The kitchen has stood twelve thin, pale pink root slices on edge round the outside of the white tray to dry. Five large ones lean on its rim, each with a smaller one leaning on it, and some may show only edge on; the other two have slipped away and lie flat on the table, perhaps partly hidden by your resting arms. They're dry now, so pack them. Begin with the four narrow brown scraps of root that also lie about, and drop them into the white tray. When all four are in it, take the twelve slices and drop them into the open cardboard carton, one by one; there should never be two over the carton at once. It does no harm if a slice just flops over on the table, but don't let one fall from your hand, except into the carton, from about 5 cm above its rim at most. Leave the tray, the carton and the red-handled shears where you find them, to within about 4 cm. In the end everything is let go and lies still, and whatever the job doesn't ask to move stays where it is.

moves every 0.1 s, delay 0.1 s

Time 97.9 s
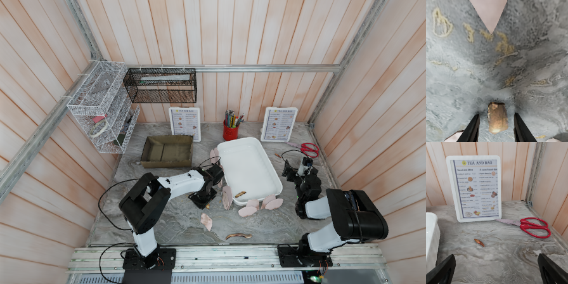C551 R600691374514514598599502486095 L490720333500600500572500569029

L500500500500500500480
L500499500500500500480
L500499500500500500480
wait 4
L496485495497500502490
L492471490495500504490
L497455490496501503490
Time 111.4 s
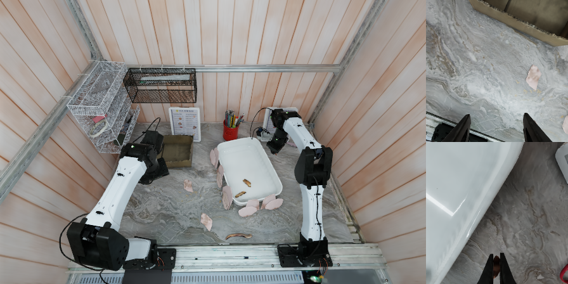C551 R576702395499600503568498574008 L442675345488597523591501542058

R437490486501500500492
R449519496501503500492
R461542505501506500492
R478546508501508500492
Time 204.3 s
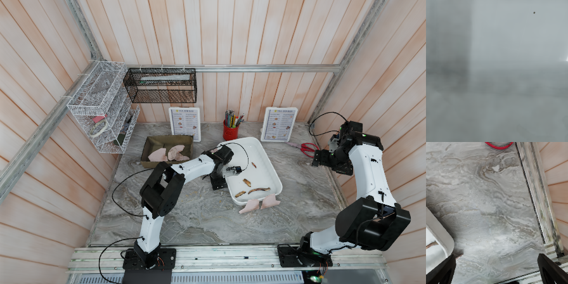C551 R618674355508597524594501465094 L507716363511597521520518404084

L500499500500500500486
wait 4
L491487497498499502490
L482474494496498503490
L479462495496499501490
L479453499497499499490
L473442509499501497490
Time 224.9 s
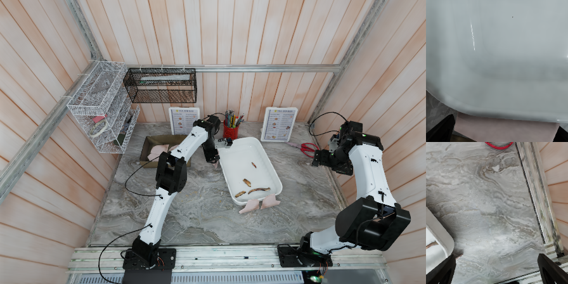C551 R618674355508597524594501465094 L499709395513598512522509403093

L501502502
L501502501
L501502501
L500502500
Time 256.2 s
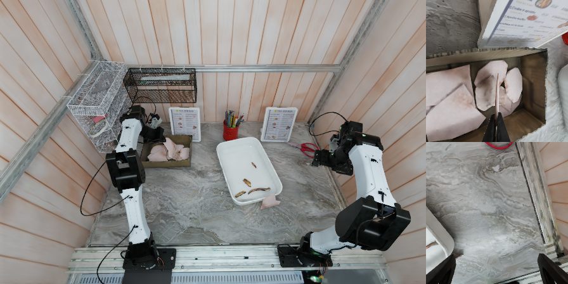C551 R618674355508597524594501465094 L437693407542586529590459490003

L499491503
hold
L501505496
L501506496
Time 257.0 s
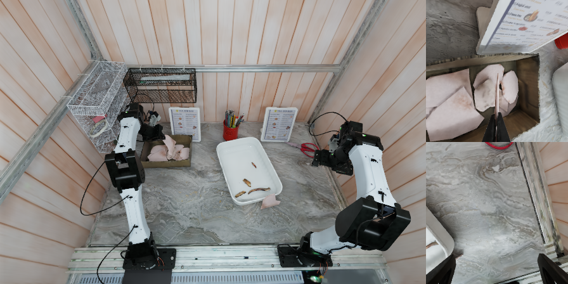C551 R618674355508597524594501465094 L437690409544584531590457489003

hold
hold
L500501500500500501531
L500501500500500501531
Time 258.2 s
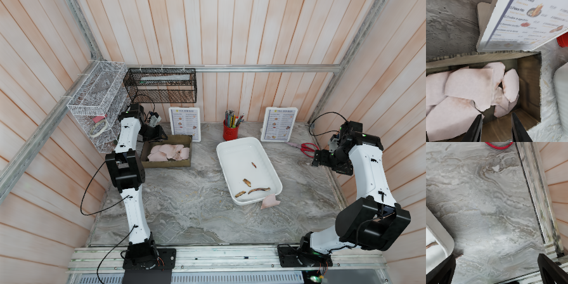C551 R618674355508597524594501465094 L438691408543585530590458489032

L564482472511517509500
L567479471514519509500
L563479473514519508500
L560483472513518508500
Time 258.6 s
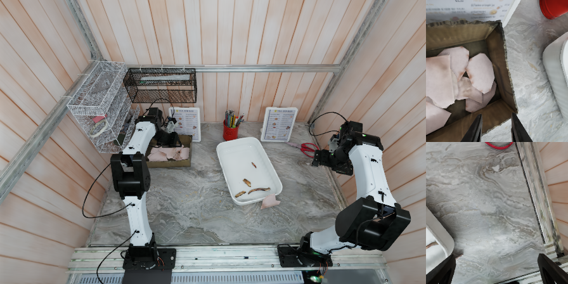C551 R618674355508597524594501465094 L459691395543587523589464472032

L559486471512517508500
L561488469511517508500
L562487469511517507500
L562486470512517506500
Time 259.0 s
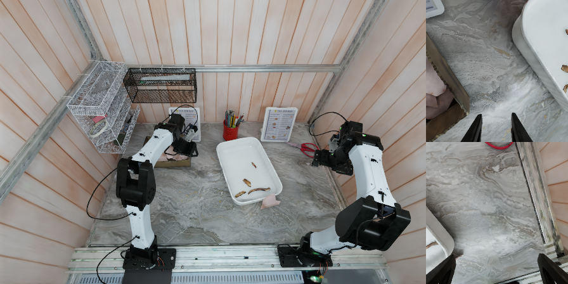C551 R618674355508597524594501465094 L480692383542589517583471452032

L561487469511516505500
L561488468510516504500
L562487470509515503500
L563487470509515502500
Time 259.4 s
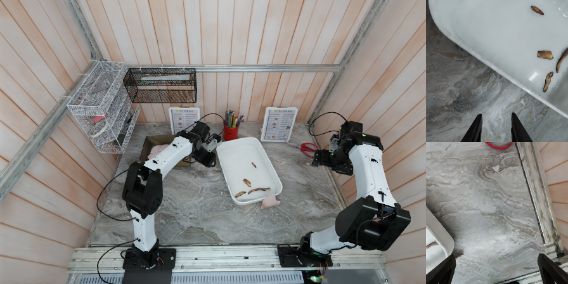C551 R618674355508597524594501465094 L502693370540591513571478433032

L561490467507515502500
L560492466505515503500
L562495467504514503500
L561499467503514504500
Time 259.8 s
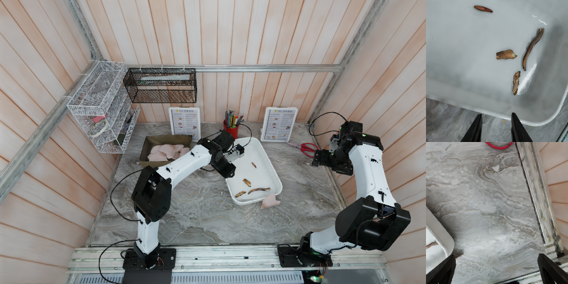C551 R618674355508597524594501465094 L523692356540591508556482419032

L560501465503515505496
L559501465503515505500
L558499465503515504500
L557500465503515504500
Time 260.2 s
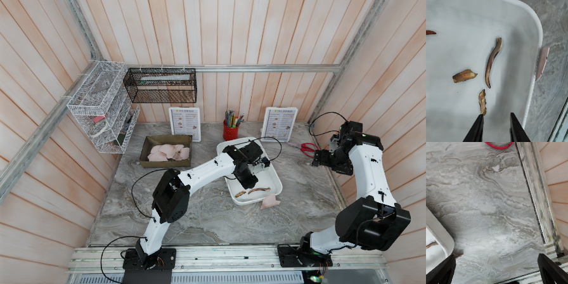C551 R618674355508597524594501465094 L544693343538592502540485409030

L548498475503512502500
L539496484502509500500
L519496494502505500500
L506495500
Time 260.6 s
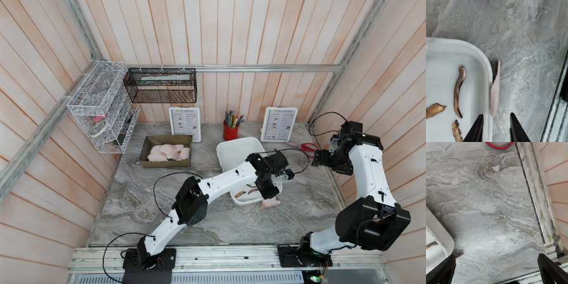C551 R618674355508597524594501465094 L562694334539592498526487404030

L497496502
L499495502
L500494503
L500494503
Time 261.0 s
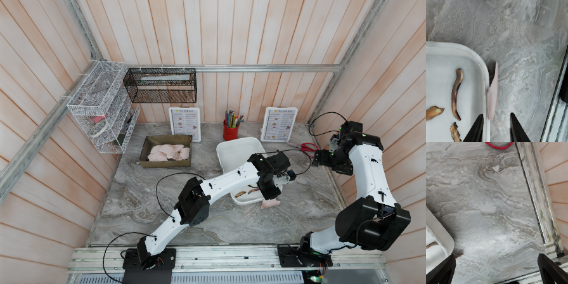C551 R618674355508597524594501465094 L563694333538593497526487404030

L501494503
L501496503
L500498503
hold
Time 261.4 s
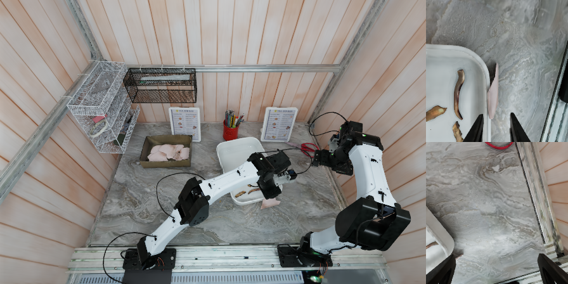C551 R618674355508597524594501465094 L563693334538592498525488404030

hold
hold
L504505504501500498500
L508509508502499496500
L508514507501499496495
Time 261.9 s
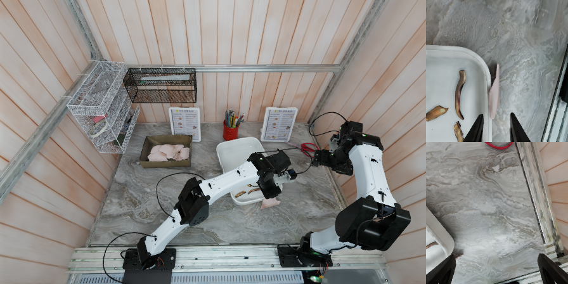C551 R618674355508597524594501465094 L563693334539592499525488404030

L506516506501499497495
L503516502500500499494
L500516499499500501500
L500511499
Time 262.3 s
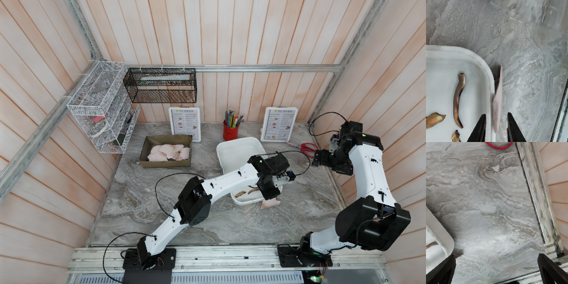C551 R618674355508597524594501465094 L564698335539592499525489404023

L500509499
L500508499
L500508499
L500507499
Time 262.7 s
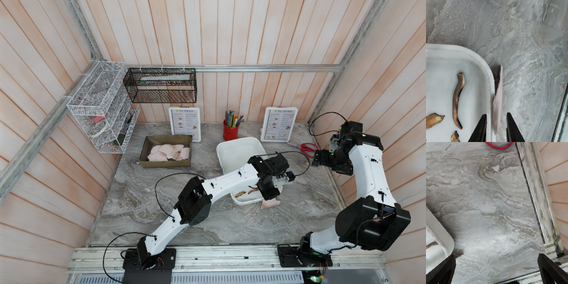C551 R618674355508597524594501465094 L563699335538592499525488404022

L501506499
L501505499
L501504499
L500503499
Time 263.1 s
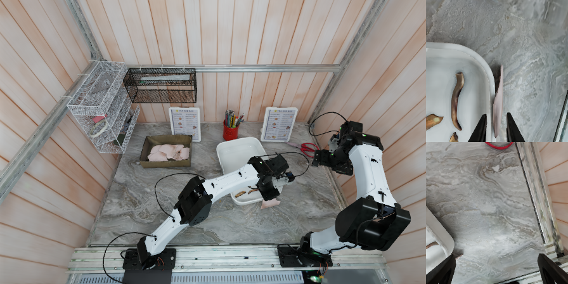C551 R618674355508597524594501465094 L563700335538592499525488404022

hold
hold
hold
L500499499499500500478
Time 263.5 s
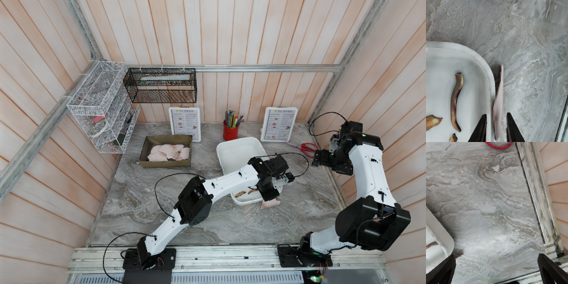C551 R618674355508597524594501465094 L563701335538592499525488404022

L500499499499500500478
L500499499499500500492
L499500502
L499501502
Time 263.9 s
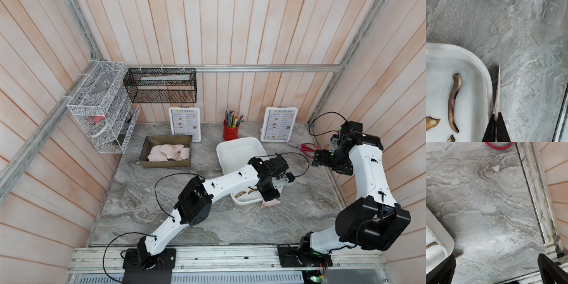C551 R618674355508597524594501465094 L564700334539592497525487404003

L499501502
L499500502
hold
hold
hold
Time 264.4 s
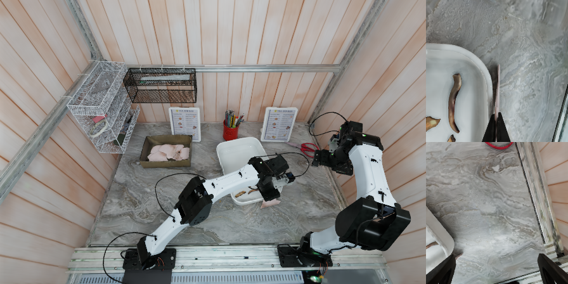C551 R618674355508597524594501465094 L564700334539592497525487404003

hold
L495489491499500503497
L492477482498501506497
L495460480500502502497
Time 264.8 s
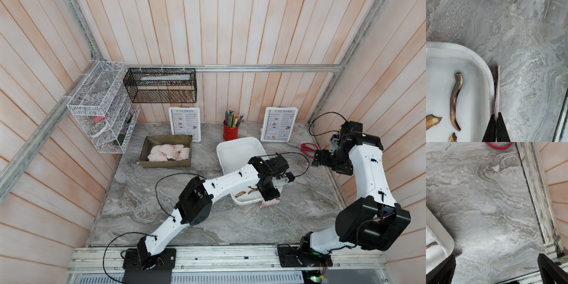C551 R618674355508597524594501465094 L563700335537593498526488404003

L499448480502502497497
L498438476505503491497
L497425474508504486497
L478416488511498485498
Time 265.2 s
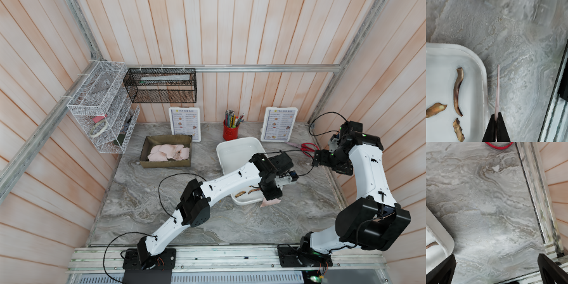C551 R618674355508597524594501465094 L562691331536593499524490403003

L462413504512493485497
L444438521510487493498
L434464534506482500497
L430486542504479505497
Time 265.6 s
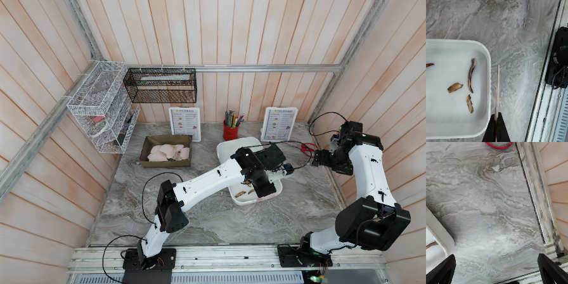C551 R618674355508597524594501465094 L550670331543590510528497404003

L429496541502478507497
L430493537503479506497
L431486535504480504497
L432482536505480504497
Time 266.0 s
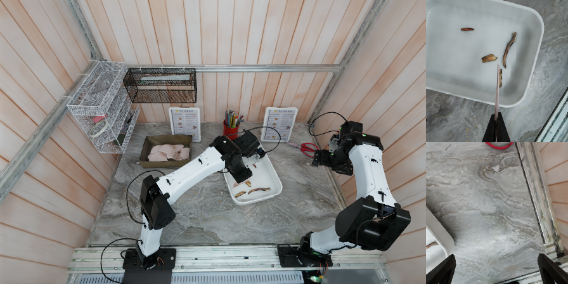C551 R618674355508597524594501465094 L527672347529594520549503413003

L432482536505480504497
L433485536505480505497
L433487536505480505498
L433487536505480506498
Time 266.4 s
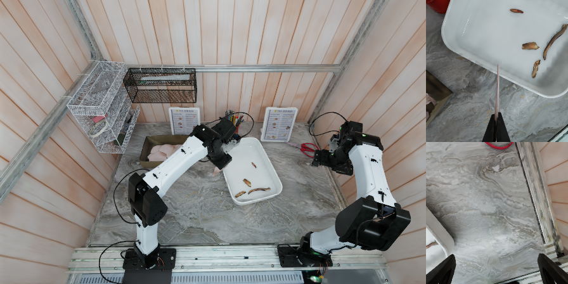C551 R618674355508597524594501465094 L506671362517595528567510427003

L433486536506481506498
L434485536506481506498
L435486538506481507498
L436490540505482507498
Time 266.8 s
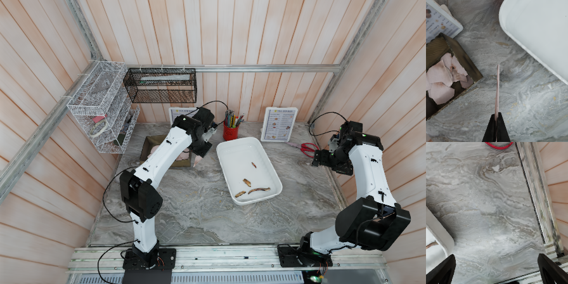C551 R618674355508597524594501465094 L484669375503594533581517444003

L436495540504482508498
L438497541505482508498
L440495542506482508498
L448502546510484506498
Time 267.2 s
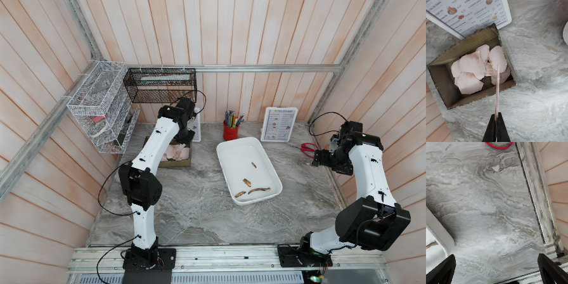C551 R618674355508597524594501465094 L460669391486592536590527466003

L454509548514486505498
L465525538514489504498
L474535531514492504498
L483540516509495503498
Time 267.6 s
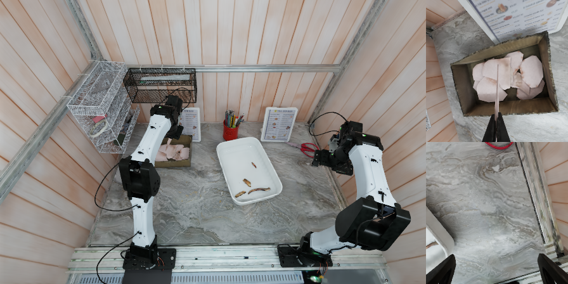C551 R618674355508597524594501465094 L447678400476590537592534478003

L488530508508496502498
L493504509510498500498
L497487510511499500498
L499476511512499499498
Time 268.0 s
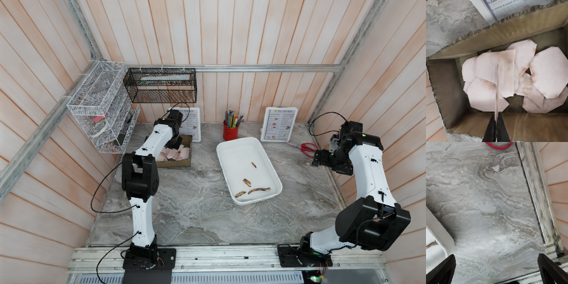C551 R618674355508597524594501465094 L443694400471590533591536480003

L500477508510499499498
L500478505509499499498
L500478503508500499498
L500480502507500499498
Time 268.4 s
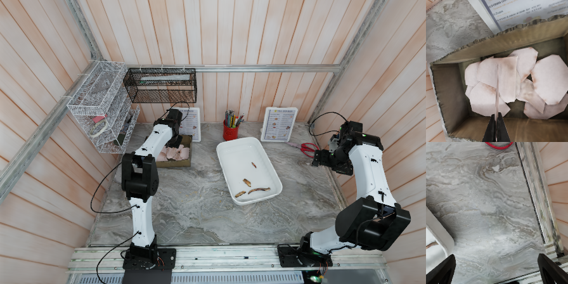C551 R618674355508597524594501465094 L443693402472588537591537482003

L500486501505500499498
L500495501
L500503500
L500506499
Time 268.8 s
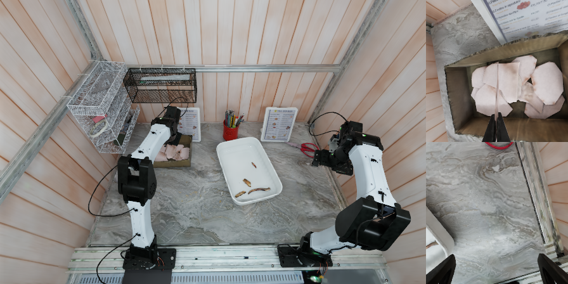C551 R618674355508597524594501465094 L443687403472586543592537484003

L500505499
L500505499
L500505499
L500505500
L500504500
L500504500
L500504500
L500504500
L500504500
L500504500
L500504500
L501503500
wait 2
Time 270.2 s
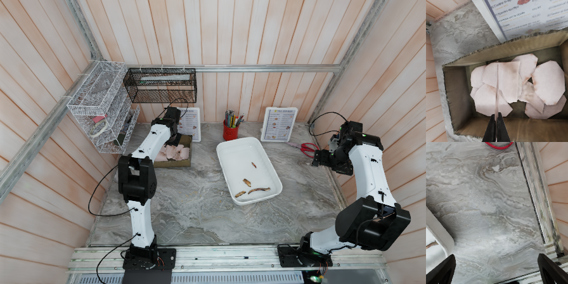C551 R618674355508597524594501465094 L443688403472586542591537484003

hold
hold
L501499500500500500532
L501499500500500500532
L501499500500500500522
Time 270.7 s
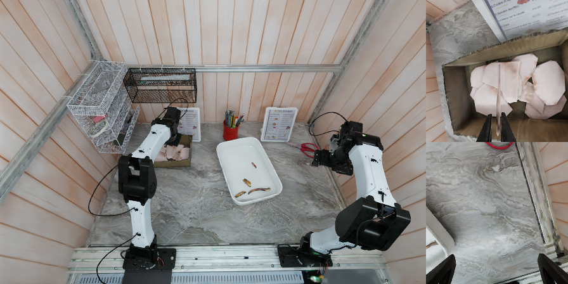C551 R618674355508597524594501465094 L443689403472586542591537484022

hold
hold
hold
L504489492498501496500
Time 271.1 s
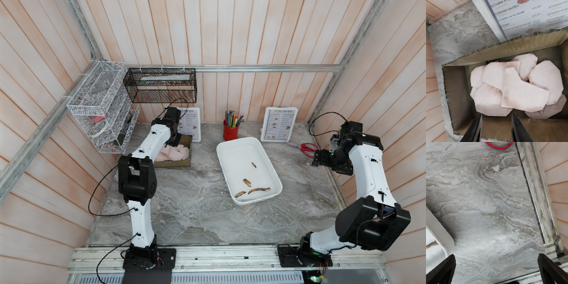C551 R618674355508597524594501465094 L443689403472587542591537484033

L508478484496502492500
L509471466500500482516
L507466450504498474516
L500465428503495471523
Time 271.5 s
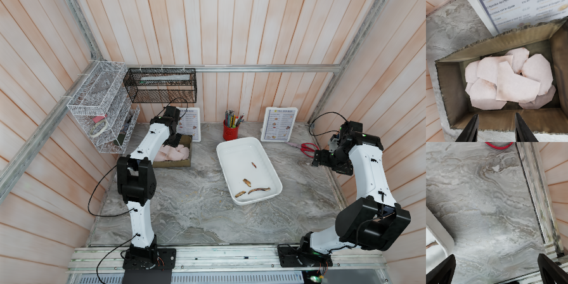C551 R618674355508597524594501465094 L444687397480590537594529482044

L497461422504493470515
L496465441506493477515
L494475457506493484507
L498487479505496490500
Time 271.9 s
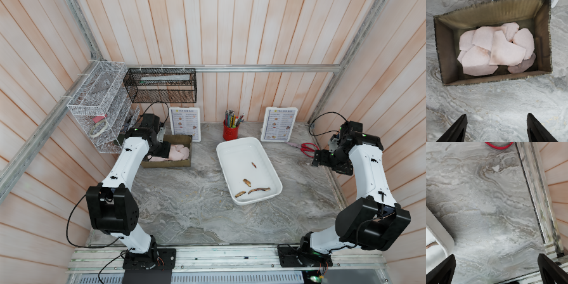C551 R618674355508597524594501465094 L440676375497592540599507491067

L501496489502498494500
L504497496502500496500
L504495498503500497500
L503495498503500497500
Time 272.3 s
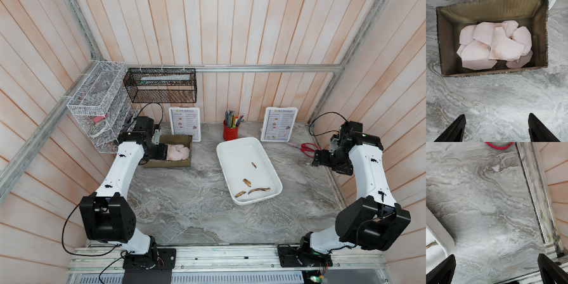C551 R618674355508597524594501465094 L439675372500591541600503494069

L503495498503500497500
L502494499503500498500
L501493500503500499500
L500495501
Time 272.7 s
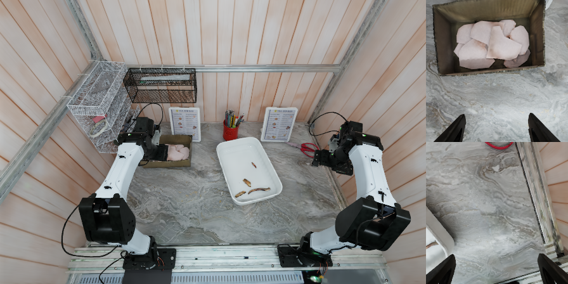C551 R618674355508597524594501465094 L440675371502591542600501494069

L500498501
hold
hold
hold
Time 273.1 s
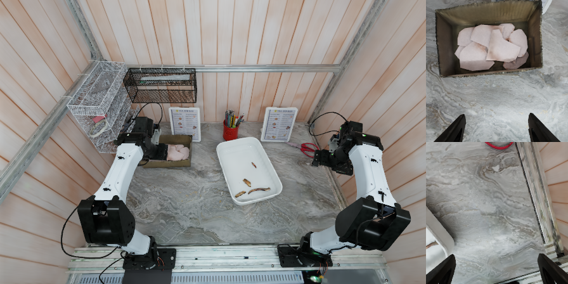C551 R618674355508597524594501465094 L440674371502590543600500494069

hold
hold
hold
hold
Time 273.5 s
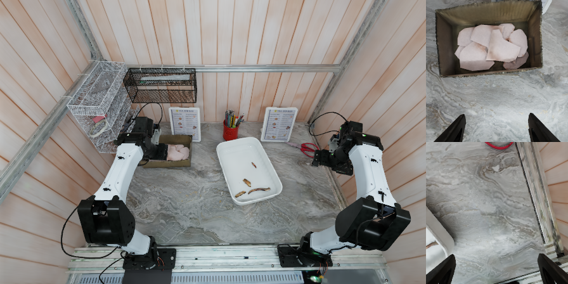C551 R618674355508597524594501465094 L440674371502590543600500494069

hold
hold
hold
hold
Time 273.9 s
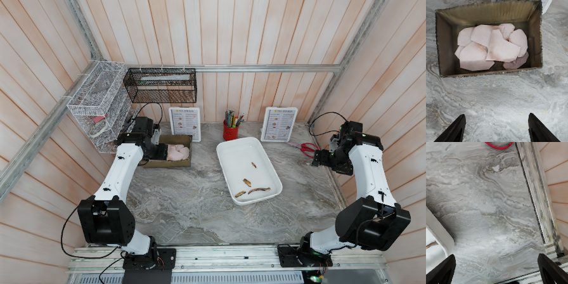C551 R618674355508597524594501465094 L440674371502590543600500494069

hold
hold
hold
hold
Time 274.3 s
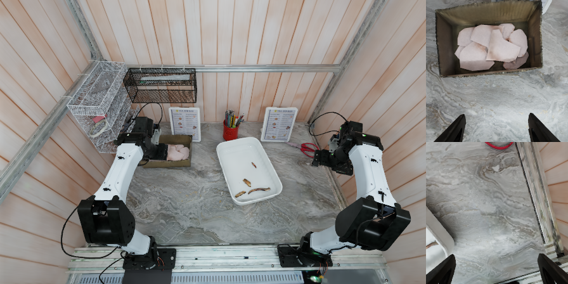C551 R618674355508597524594501465094 L440674371502590543600500494069

done
